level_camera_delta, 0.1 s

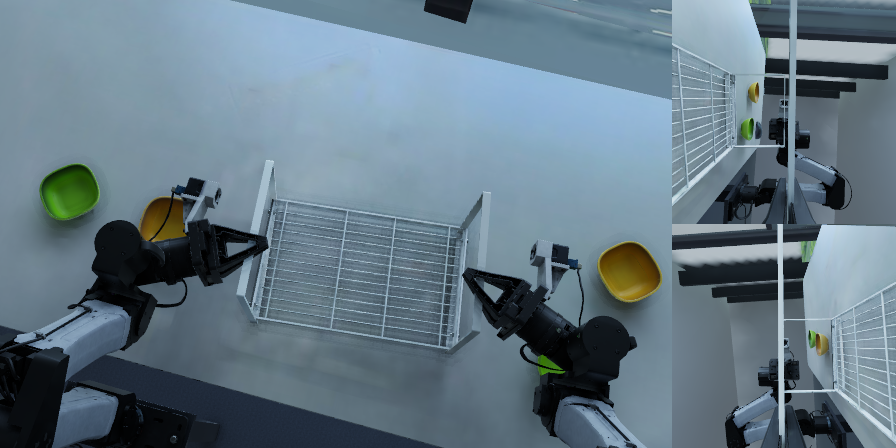R 190 882 217, -78 2 62, -2 100 -6, 4. L -108 877 263, 98 3 19, 2 -100 6, 4. Camera 1057, 0 95 32, 100 0 0

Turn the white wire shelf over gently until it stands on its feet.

R501486504506500499496 L500486501506499499496
